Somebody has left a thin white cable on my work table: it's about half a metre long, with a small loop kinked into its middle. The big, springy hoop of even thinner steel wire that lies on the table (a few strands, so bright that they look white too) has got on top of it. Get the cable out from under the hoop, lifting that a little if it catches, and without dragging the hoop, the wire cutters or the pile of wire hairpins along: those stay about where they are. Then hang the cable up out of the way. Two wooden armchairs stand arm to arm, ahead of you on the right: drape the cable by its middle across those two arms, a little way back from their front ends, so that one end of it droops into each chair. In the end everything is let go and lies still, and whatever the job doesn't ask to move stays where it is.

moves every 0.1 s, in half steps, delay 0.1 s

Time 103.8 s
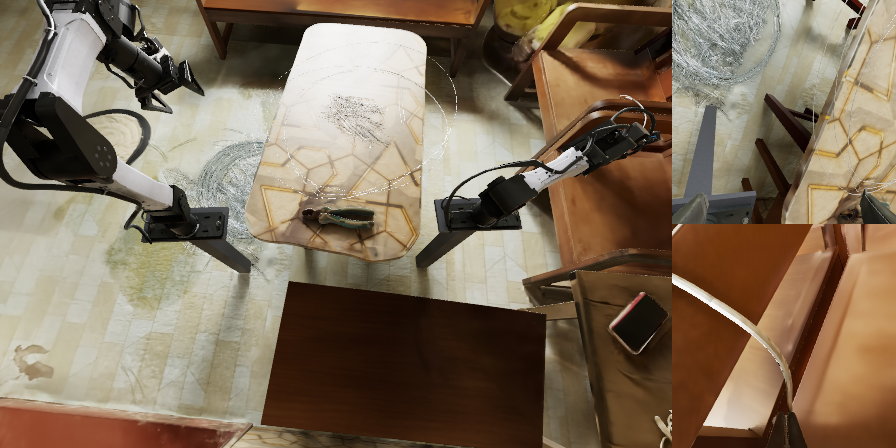C570 R755736417571548552531544416000 L409648383531594513591466526092

R502508500
R502508502
R502508502
R500508500
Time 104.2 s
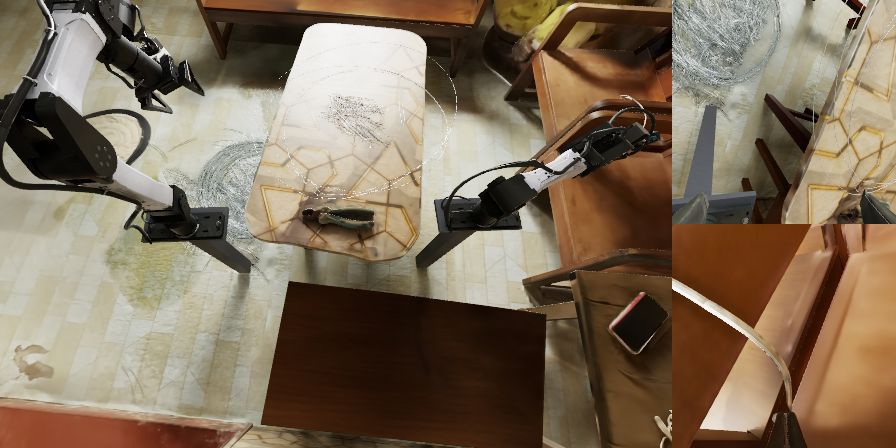C570 R756736417571548552531544416000 L409648383531594513591466526092

R500508500
R498506498
R498506498
R498508498
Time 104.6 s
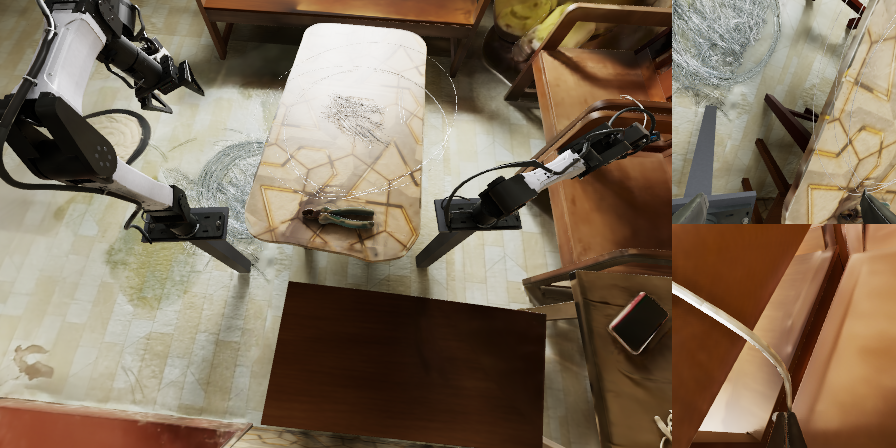C570 R756737418571548552531544416000 L409648383531594513591466526092

R498506498
R498506498
R498506498
R498504500
R498506500
R498504498
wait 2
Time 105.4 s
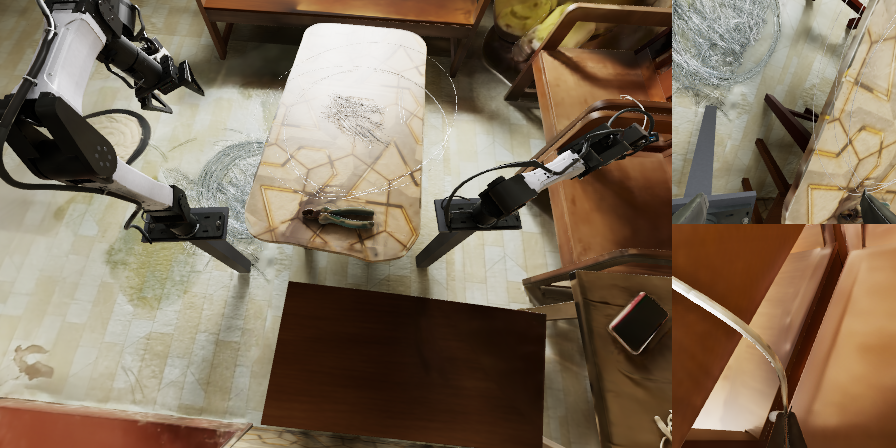C570 R756738417571548551531544416000 L409648383531594513591466526092

hold
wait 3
R498498500
R498494500
R500492500
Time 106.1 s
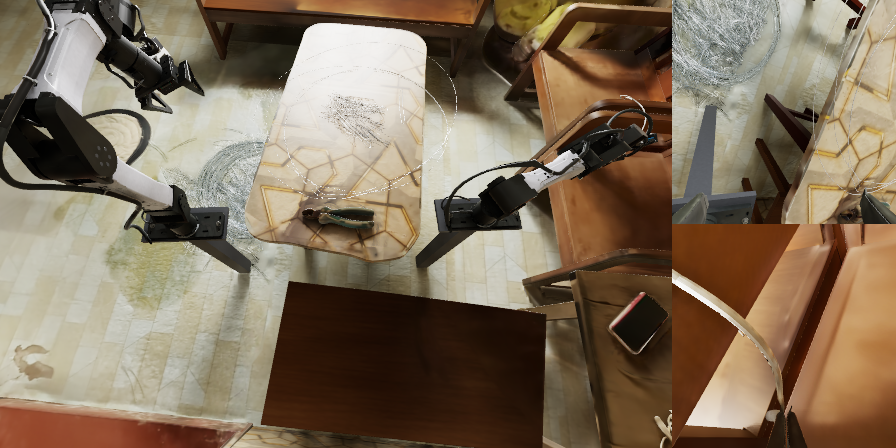C570 R755739417570549551531544416000 L409648383531594513591466526092

R504482501
R507474505
R507474505
R507472505
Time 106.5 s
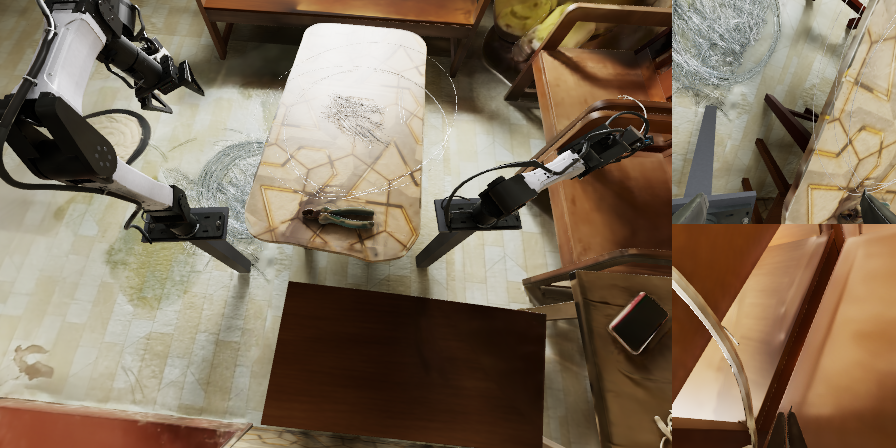C570 R754741416570551551530544415000 L409648383531594513591466526092

R509468505
R509468505
R509468505
R505478503
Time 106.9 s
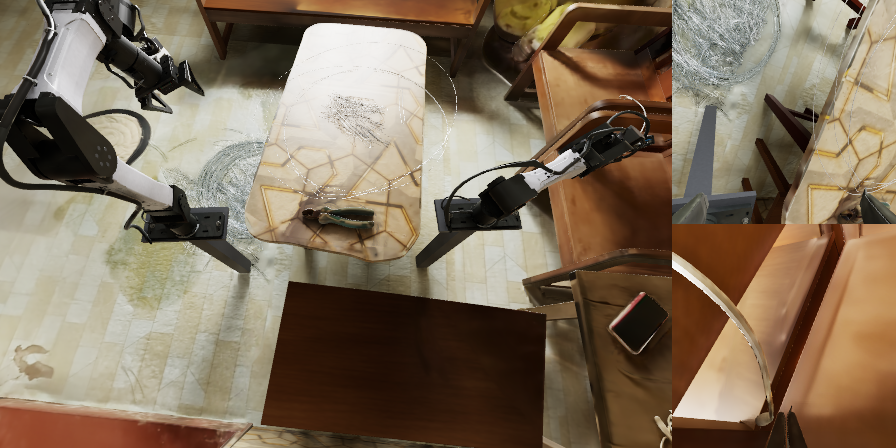C570 R754739417570550551530544415000 L409648383531594513591466526092

R498494500
R494506499
R493510497
R496506499
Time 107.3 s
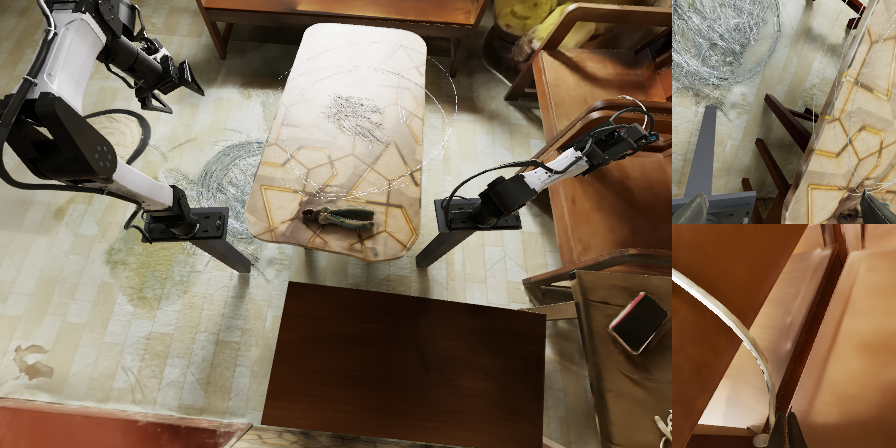C570 R755737417571549551531544416000 L409648383531594513591466526092

R498500498
hold
R498498498
hold
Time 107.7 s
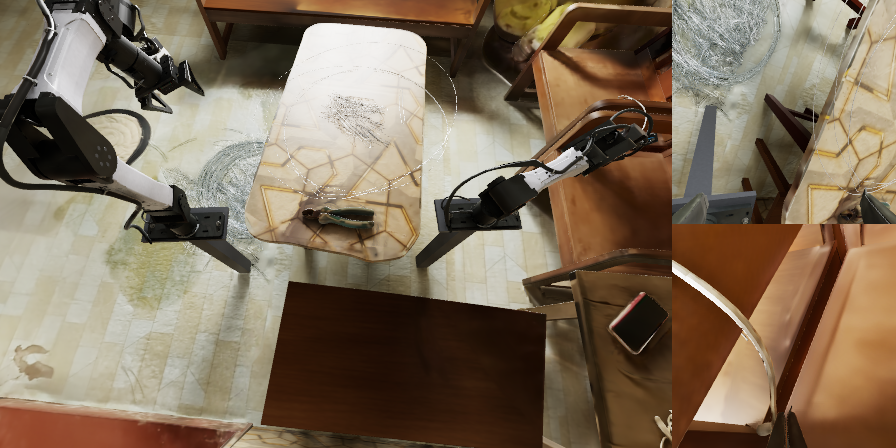C570 R754737417571549551531544416000 L409648383531594513591466526092

R498500498
hold
R496500501
hold
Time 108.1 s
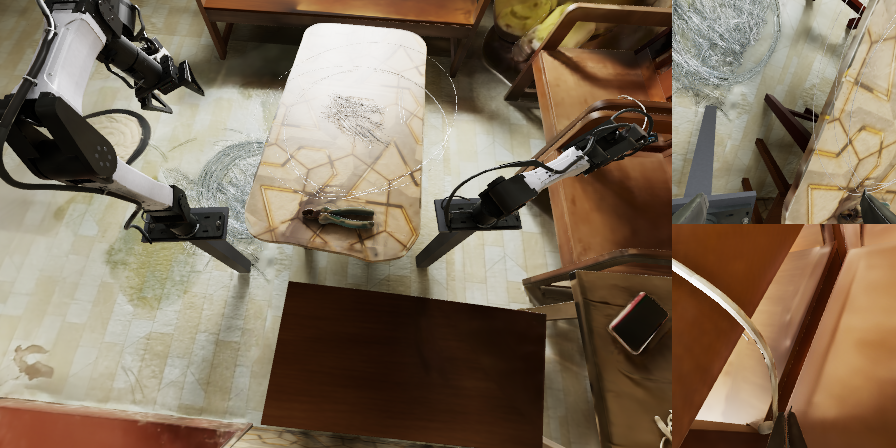C570 R754737416571549551531544416000 L409648383531594513591466526092

R498500498
hold
R498498498
hold
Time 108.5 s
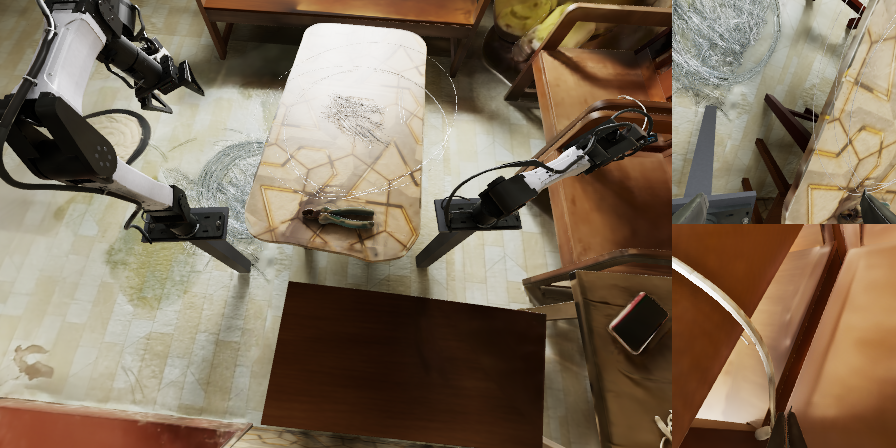C570 R754737416571549551531544416000 L409648383531594513591466526092

R498498500
R498498500
R496500499
R496500499
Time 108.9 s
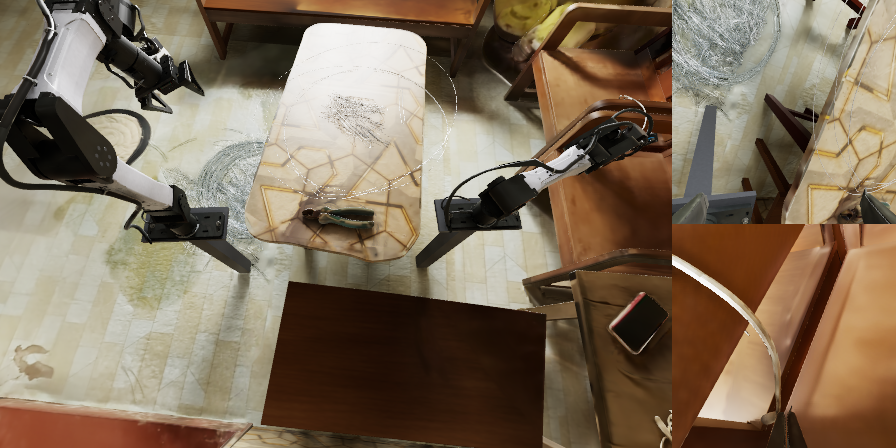C570 R753736416571549551531544416000 L409648383531594513591466526092

R494498499
R492496499
R488492498
R483490497
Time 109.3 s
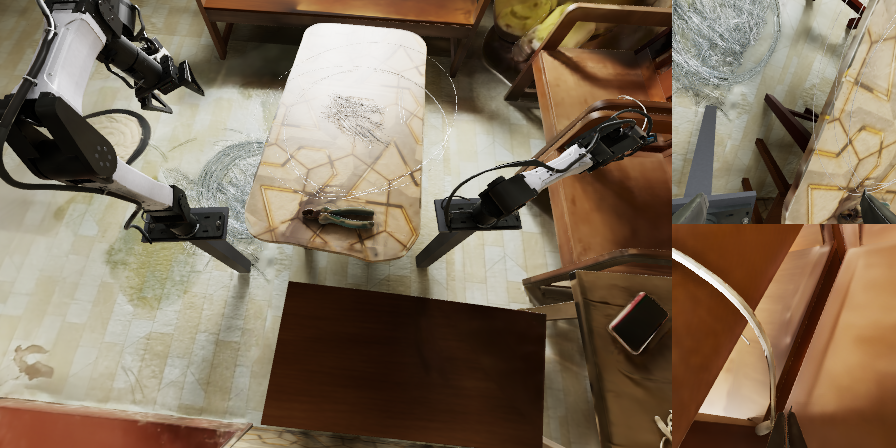C570 R752736416571549551531544416000 L409648383531594513591466526092

R483490495
R485492492
R479490485
R472486476
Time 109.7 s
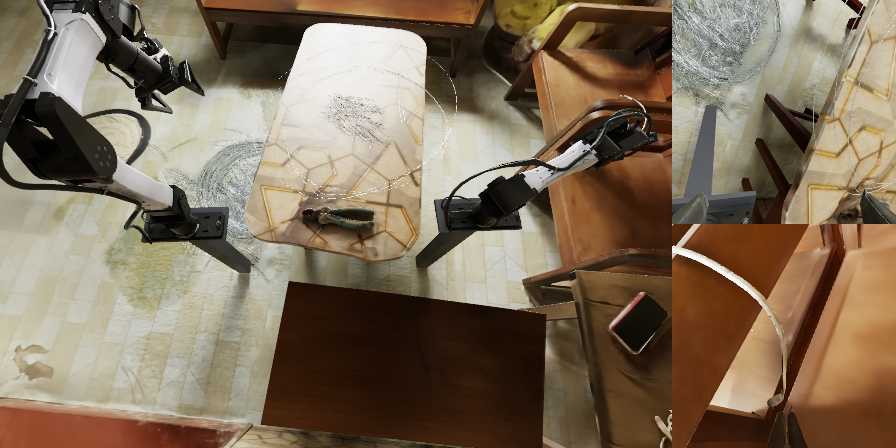C570 R750734414571548552531544416000 L409648383531594513591466526092

R462478468498500502509
R456472465498500502509
R450464464498500500523
R448464464500500500517
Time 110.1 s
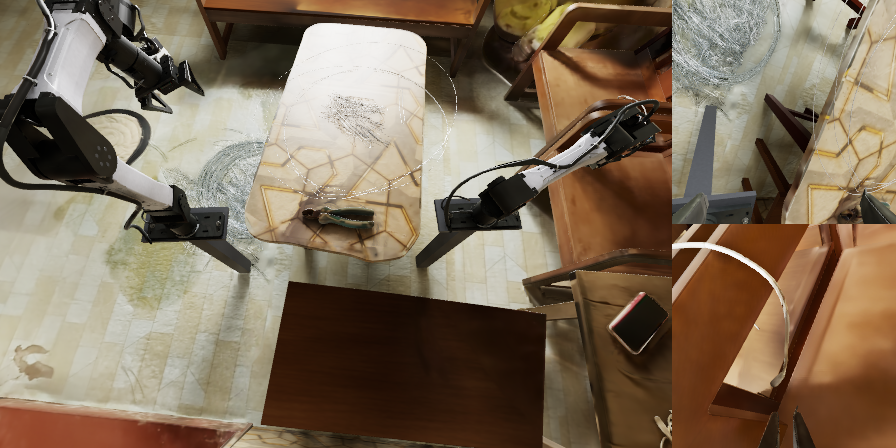C570 R742729410571549552531544416012 L409648383531594513591466526092

R444466464498500502531
R440468465498502502523
R438466467498502502533
R437466472498500502523
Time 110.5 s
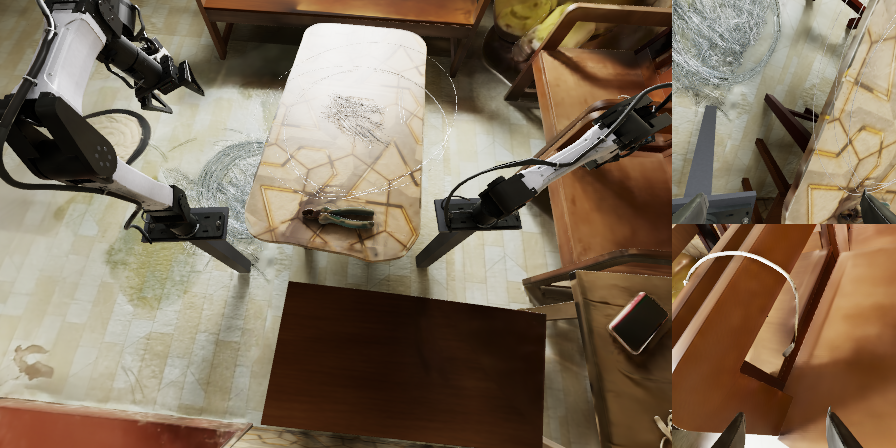C570 R732721405571548552531544416053 L409648383531594513591466526092

R444470477498500502526
R450476480500500502516
R463488486500502502514
R472498490498502502507
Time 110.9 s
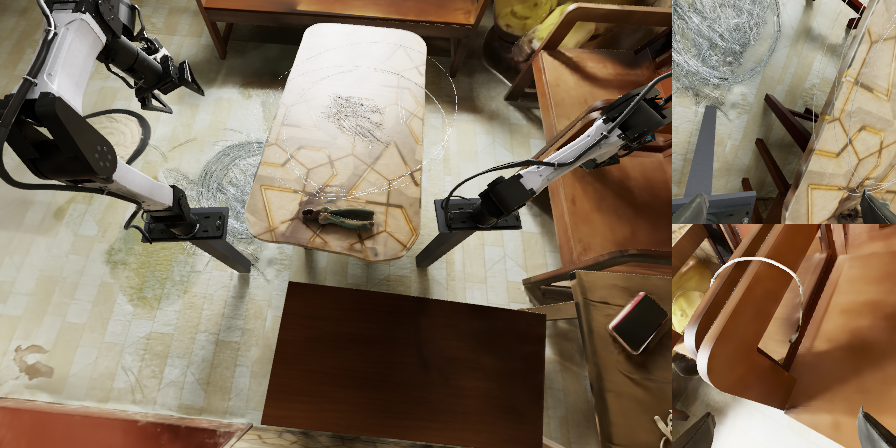C570 R724714401571548552532544416086 L409648383531594513591466526092

R483506495
R489508498
R496508499
R498508498
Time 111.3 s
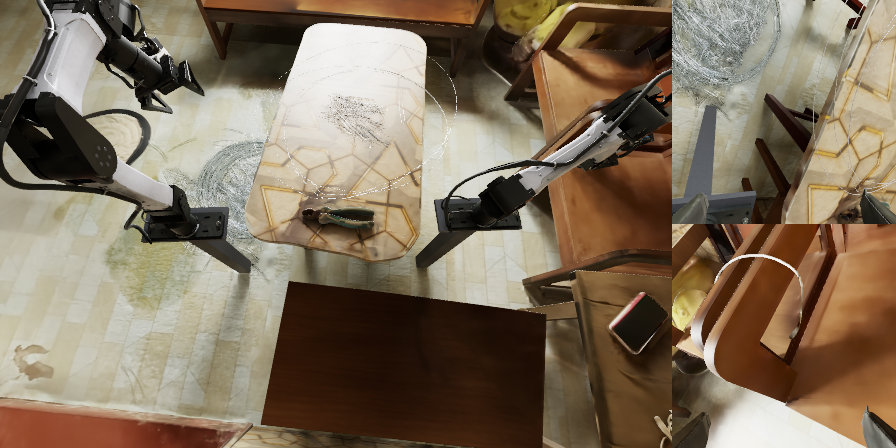C570 R721713400571548552531544416091 L409648383531594513591466526092

R498508500
R498508500
R498508500
R498508498
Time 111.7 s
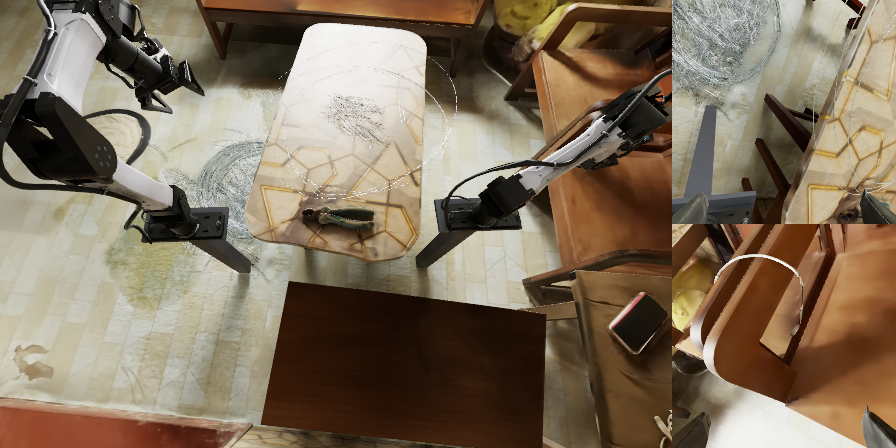C570 R721713400571548551531544416091 L409648383531594513591466526092

R498508498
R498506498
R498508498
R498506500
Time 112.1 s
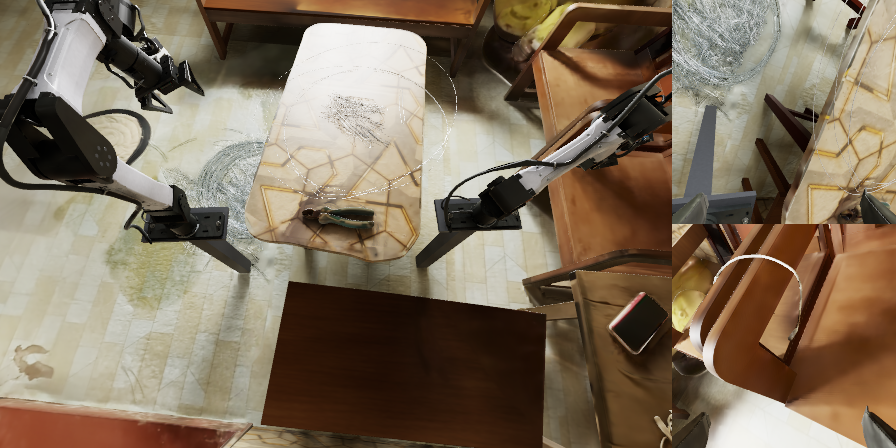C570 R721713400571548551531544416091 L409648383531594513591466526092

R498506500
R498506500
R498506498
R498506498
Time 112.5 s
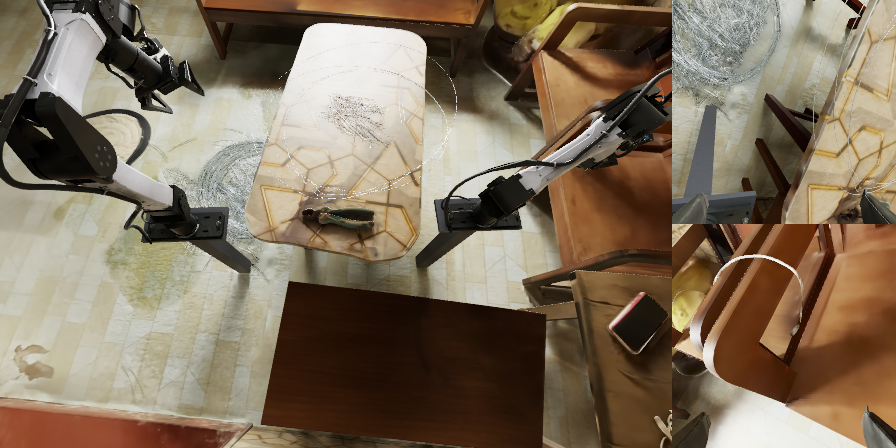C570 R721713400571548551531544416091 L409648383531594513591466526092

R498506498
R498506498
R498506498
R498506498
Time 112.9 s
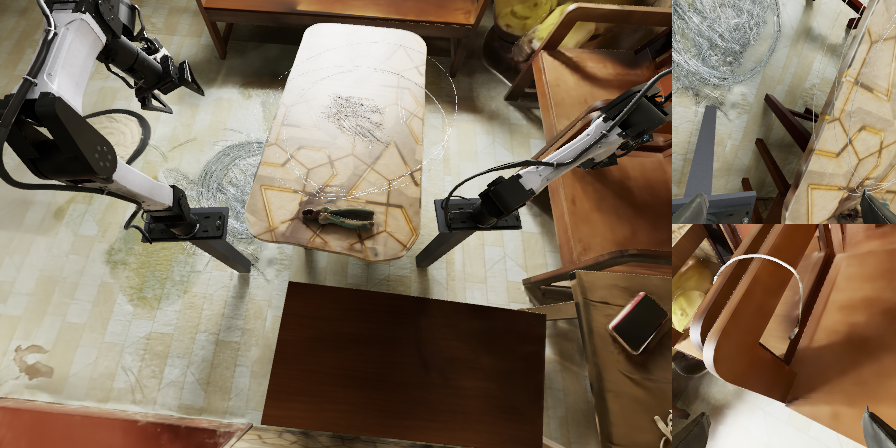C570 R721713400571548551531544416091 L409648383531594513591466526092

R498504500
R498504500
R500504500
R500504500
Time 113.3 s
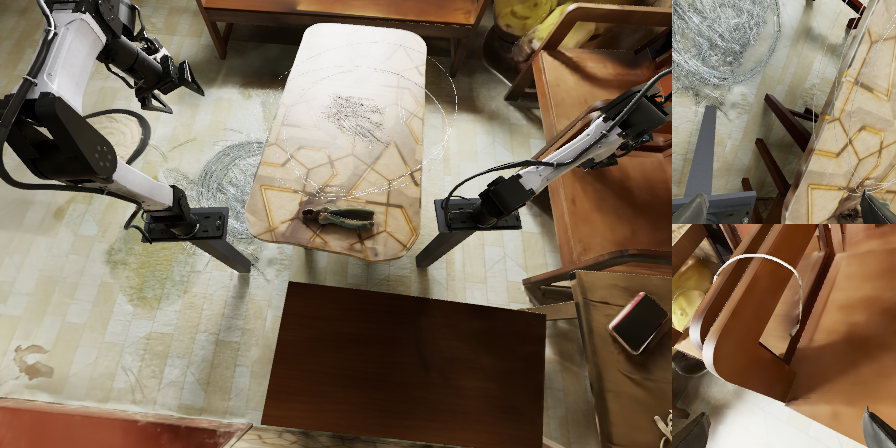C570 R721713400571548551531544416091 L409648383531594513591466526092

R500504500
R500504500
hold
hold
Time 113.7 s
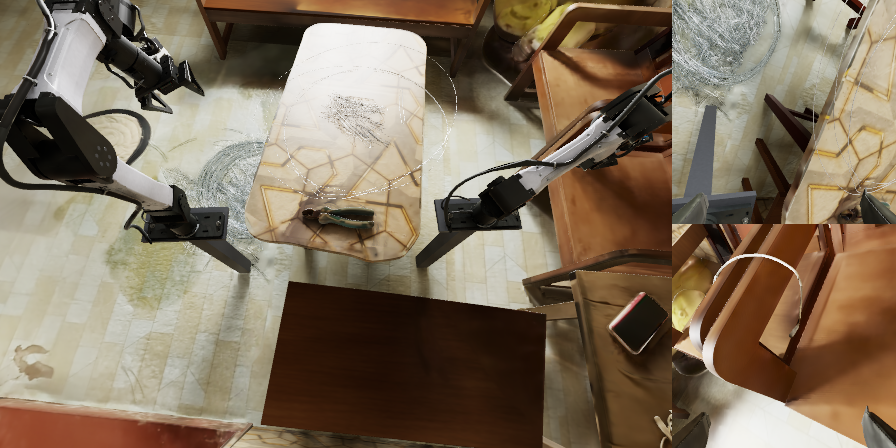C570 R721713400571548551531544416091 L409648383531594513591466526092

hold
hold
hold
hold
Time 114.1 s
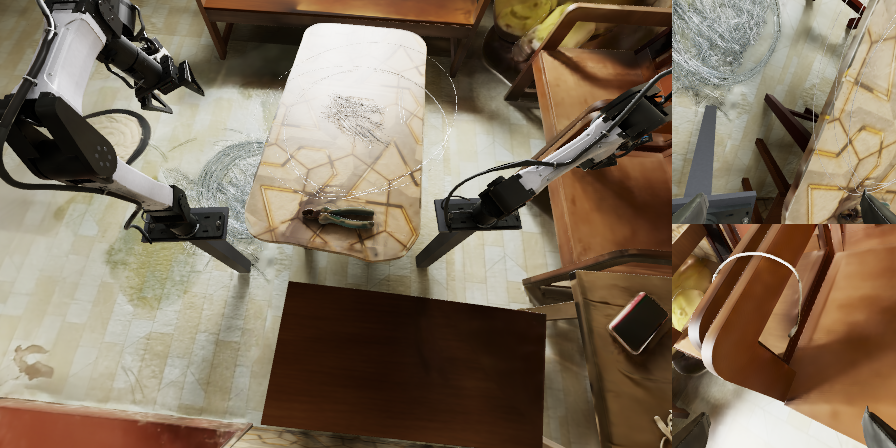C570 R721713400571549551530544415091 L409648383531594513591466526092

hold
hold
hold
hold
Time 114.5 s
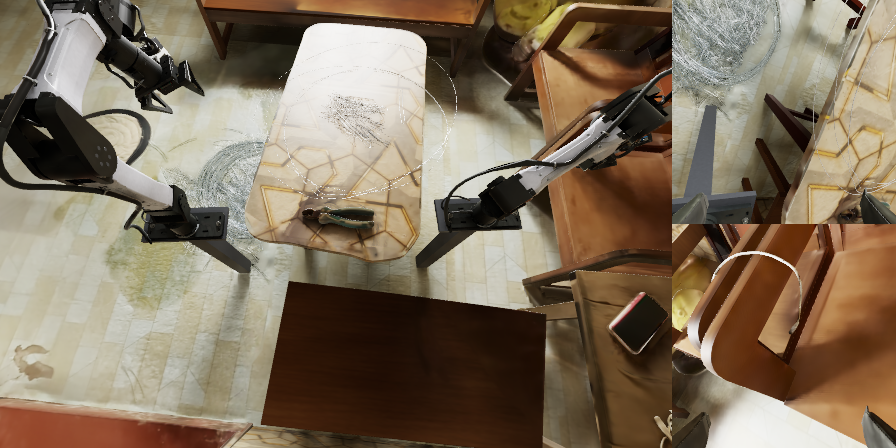C570 R721714400571549551530544415091 L409648383531594513591466526092

hold
hold
hold
hold
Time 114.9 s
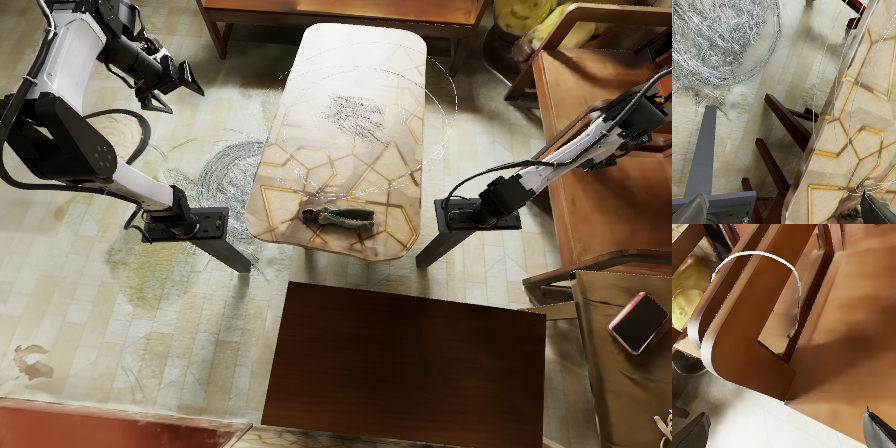C570 R721714400571549551530544415091 L409648383531594513591466526092

hold
hold
hold
hold
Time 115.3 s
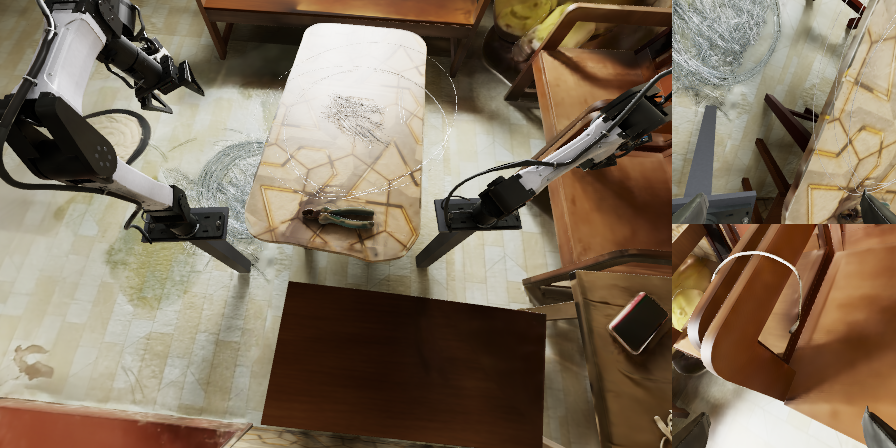C570 R721714400571549551530544415091 L409648383531594513591466526092

hold
hold
hold
hold
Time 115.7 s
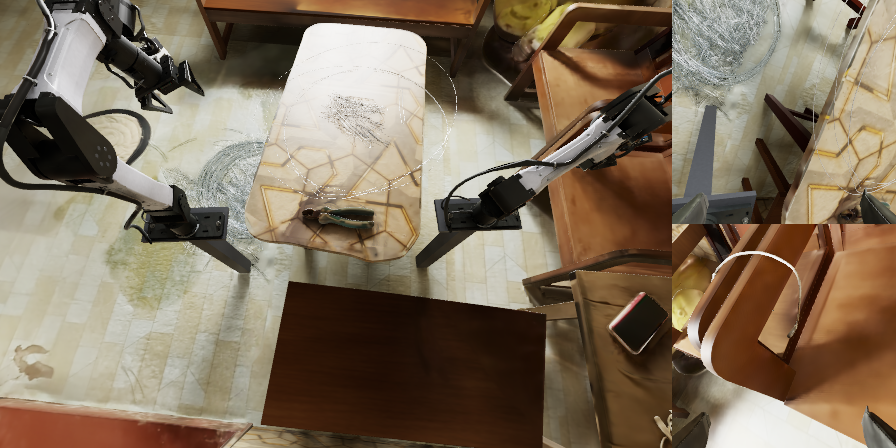C570 R721714400571549551530544415091 L409648383531594513591466526092

hold
hold
hold
hold
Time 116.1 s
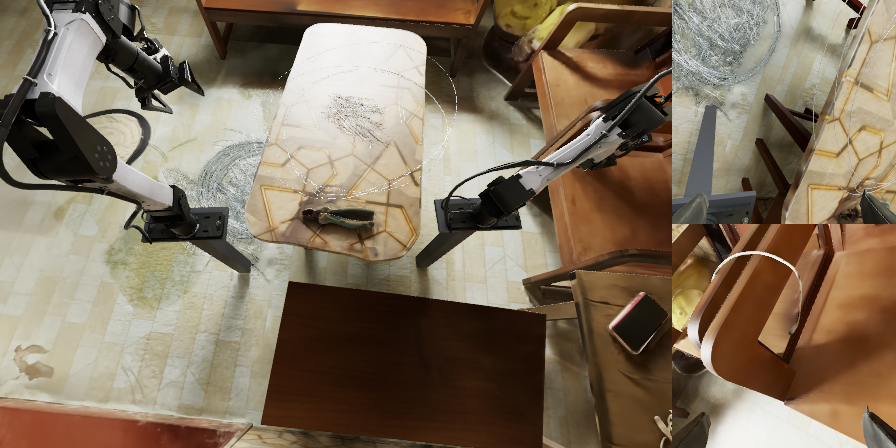C570 R721714400571549551530544415091 L409648383531594513591466526092

hold
hold
hold
hold
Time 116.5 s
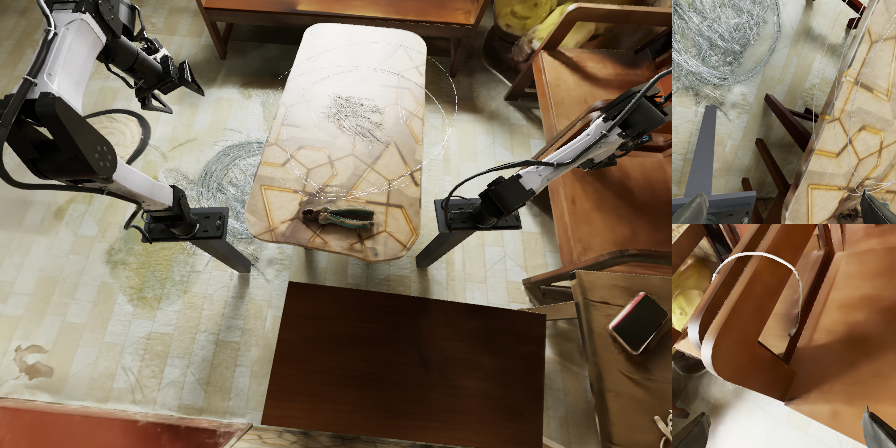C570 R721713400571549551531544415091 L409648383531594513591466526092

hold
hold
hold
hold
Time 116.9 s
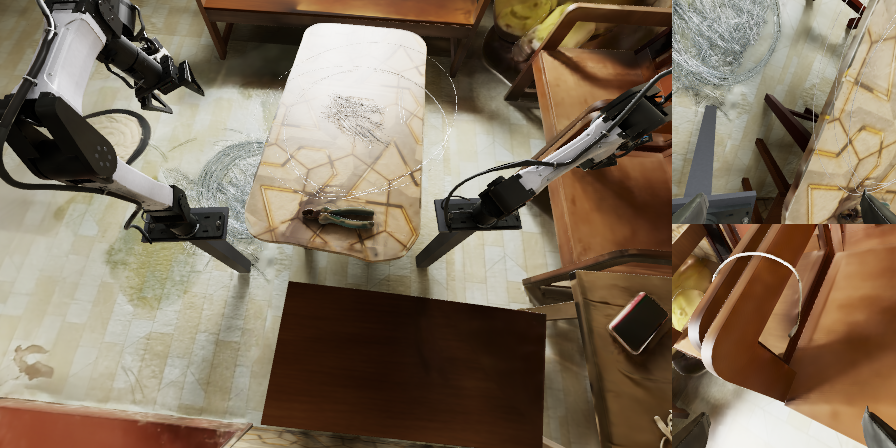C570 R721713400571549551531544415091 L409648383531594513591466526092

hold
hold
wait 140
R507504503500500500460
R513508506500500500460
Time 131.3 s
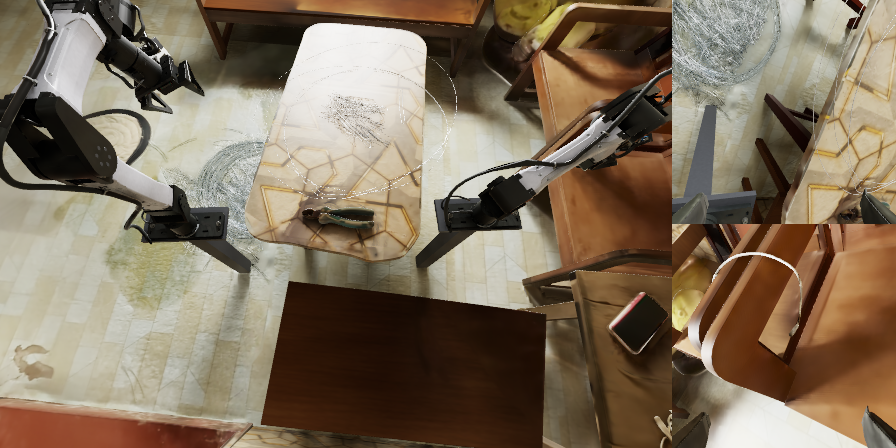C570 R721713400571549551531544415080 L409648383531594513591466526092

R529518516500500500460
R540530522500500502460
R551536526500500502460
R555538528500500502480
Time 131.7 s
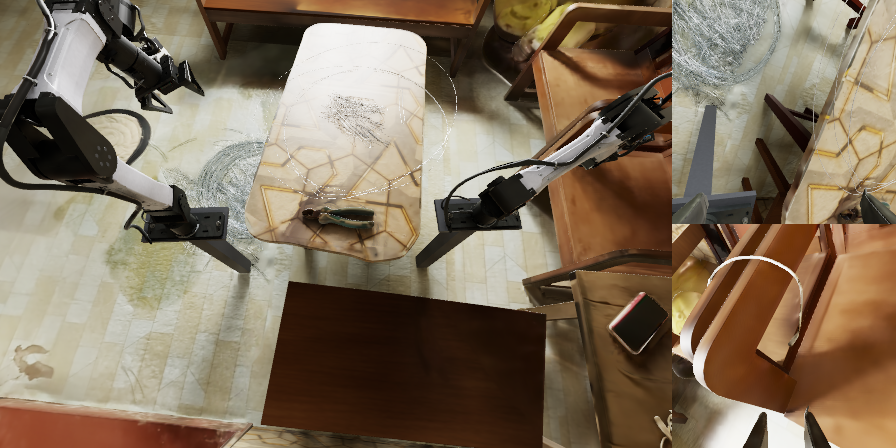C570 R726716403571548551531544416010 L409648383531594513591466526092

R557536529
R557536529
R557536527
R555536528
